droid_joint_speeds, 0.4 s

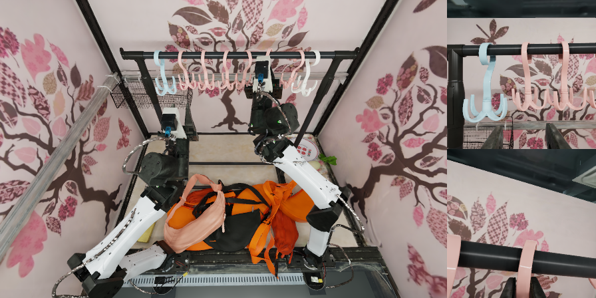R joints 46 107 126 29 44 -48, 394 -70 655, 84 -15 52, -26 -95 16, 10. L joints -40 63 71 26 -33 21, 299 178 581, 88 -2 48, -1 -100 -1, 40. Camera -116 62 906, 63 -1 -78, -2 -100 0

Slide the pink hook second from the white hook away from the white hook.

[0.00, -0.01, -0.02, 0.03, -0.01, -0.01, 0.57, 0.00, 0.00, 0.00, 0.00, 0.00, 0.00, 0.57]
